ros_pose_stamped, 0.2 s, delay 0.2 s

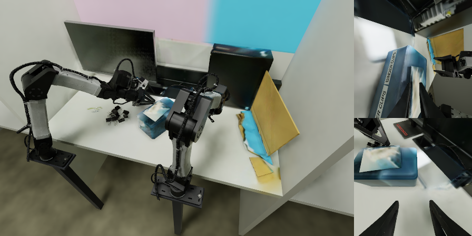R 353 -275 116, 38 66 -65, 87 -50 0, 59. L 366 -74 120, 33 -81 -48, -19 -56 81, 17. Camera -280 -387 767, 65 18 -74, 26 -96 0
right_pose: {position: {x: 0.3526, y: -0.2746, z: 0.1158}, orientation: {x: -0.786, y: -0.454, z: -0.363, w: 0.210}}
right_gripper: {position: 0.0591}
left_pose: {position: {x: 0.3662, y: -0.0737, z: 0.1197}, orientation: {x: 0.860, y: -0.004, z: 0.196, w: 0.471}}
left_gripper: {position: 0.0171}

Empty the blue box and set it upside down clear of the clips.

right_pose: {position: {x: 0.3525, y: -0.2739, z: 0.1128}, orientation: {x: -0.787, y: -0.454, z: -0.359, w: 0.214}}
right_gripper: {position: 0.0603}
left_pose: {position: {x: 0.3801, y: -0.0233, z: 0.1498}, orientation: {x: 0.849, y: -0.033, z: 0.202, w: 0.486}}
left_gripper: {position: 0.0285}
